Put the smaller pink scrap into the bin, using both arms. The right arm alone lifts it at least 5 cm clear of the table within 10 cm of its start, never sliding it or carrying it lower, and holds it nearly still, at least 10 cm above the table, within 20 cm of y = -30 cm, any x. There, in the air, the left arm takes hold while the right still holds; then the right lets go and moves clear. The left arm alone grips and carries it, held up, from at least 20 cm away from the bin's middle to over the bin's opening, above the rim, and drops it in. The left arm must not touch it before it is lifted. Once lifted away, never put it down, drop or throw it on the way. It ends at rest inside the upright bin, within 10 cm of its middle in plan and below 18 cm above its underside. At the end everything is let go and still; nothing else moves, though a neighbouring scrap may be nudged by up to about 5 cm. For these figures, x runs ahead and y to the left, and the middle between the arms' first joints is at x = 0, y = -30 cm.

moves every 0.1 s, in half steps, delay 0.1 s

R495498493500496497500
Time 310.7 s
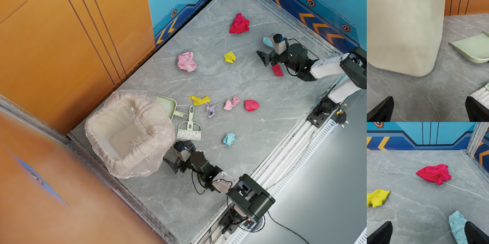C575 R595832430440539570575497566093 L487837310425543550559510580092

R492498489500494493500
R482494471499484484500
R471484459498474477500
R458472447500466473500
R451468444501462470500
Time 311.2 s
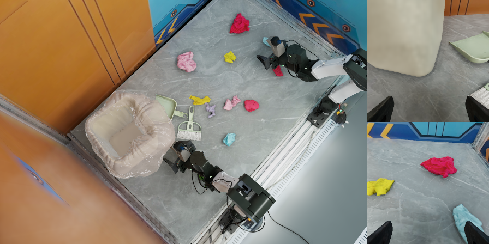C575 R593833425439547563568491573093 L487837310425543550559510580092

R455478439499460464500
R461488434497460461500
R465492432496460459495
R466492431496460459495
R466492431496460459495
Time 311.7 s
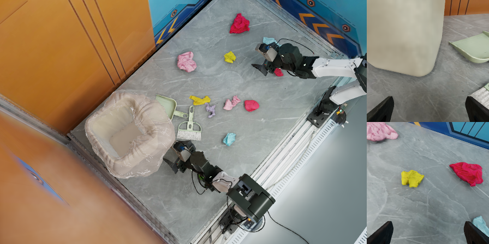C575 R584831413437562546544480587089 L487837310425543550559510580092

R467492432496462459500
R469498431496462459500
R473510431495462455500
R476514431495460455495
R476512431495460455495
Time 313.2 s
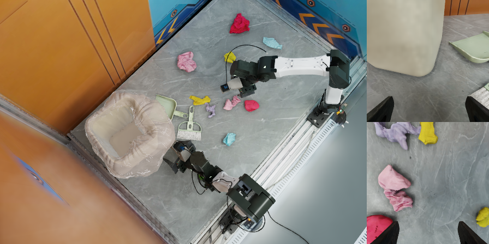C575 R557833377475597507459483590076 L487837310425543550559510580092

R513516449494472460500
R523510467495480469500
R522506472496484473500
R522504472497484475500
R514504471496486476500
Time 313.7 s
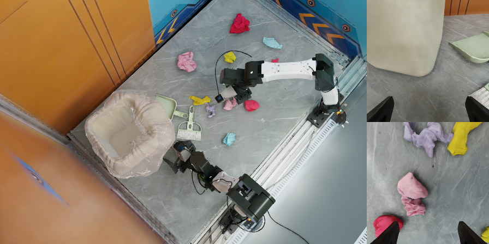C575 R556835371488599503447491584076 L487837310425543550559510580092

R513506469496486476500
R518508473496486476500
R522506480496490481500
R522504480496490481500
R518502477496488481500
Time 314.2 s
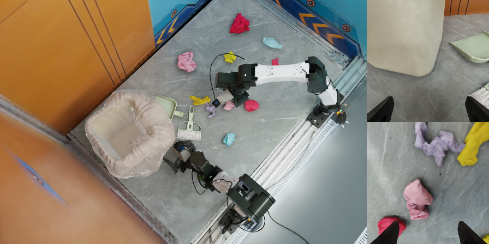C575 R554836368494600502441494581076 L487837310425543550559510580092

R515502480497490482500
R519504482497492485500
R525504487497494485500
R525502490498496487500
R522502490496496488500
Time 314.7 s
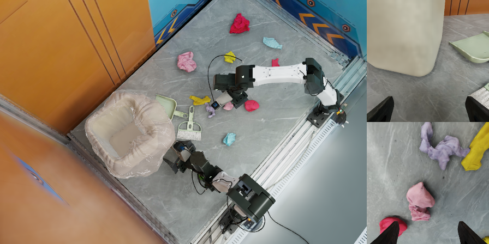C575 R553836367496600502439496579076 L487837310425543550559510580092

R522502490496496488500
R518502490498496490500
R513502494499498491500
R508500494
R504500499
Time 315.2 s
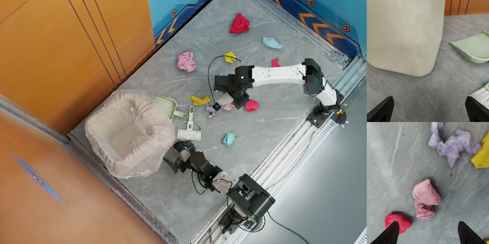C575 R555836366501600501438500578076 L487837310425543550559510580092

hold
hold
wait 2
R496510501500498503500
R496520501
R494536502500494503500
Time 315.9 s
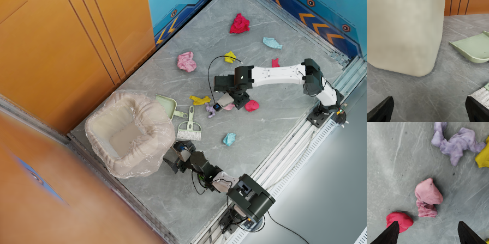C575 R556836366501600501437500578076 L487837310425543550559510580092

R498550501500492500500
R498552501500492500500
R496546501500494503500
R496540501
R496534501
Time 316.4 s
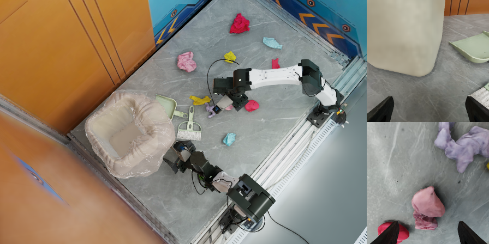C575 R555844366501600500434500575076 L487837310425543550559510580092

R496530501
R498528501
R501528502
R503528500
R503528500
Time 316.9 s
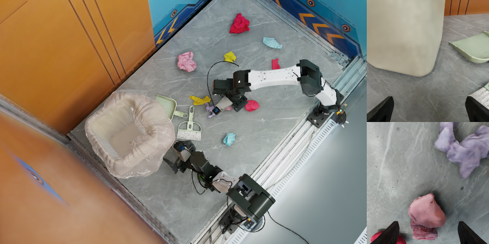C575 R555846366500600500434500575076 L487837310425543550559510580092

R503524500499500498495
R504520502500500497495
R504516502500500497492
R504512502500500500493
R501510502
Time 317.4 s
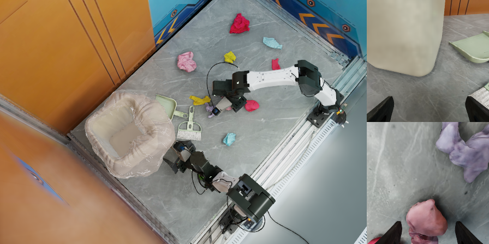C575 R555848366501600500434500575066 L487837310425543550559510580092

R501508502
R503506500
hold
R501500502500500500495
R501498502500500500495
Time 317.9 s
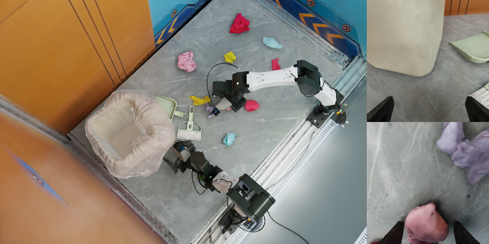C575 R555850366501600500434500575063 L487837310425543550559510580092

R501496502500500500492
R500496500500500500492
R500496500500500500492
R500496500500500500492
R500496500500500500492
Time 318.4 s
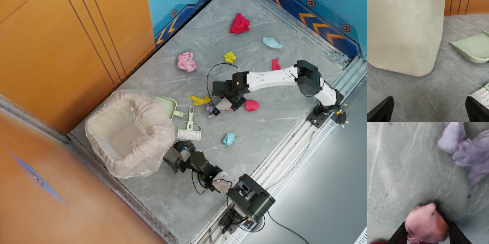C575 R555850366501600500434500575049 L487837310425543550559510580092

R500496500500500500492
R500496500500500500492
R500496500500500500492
R500496500500500500495
R500496500500500500506
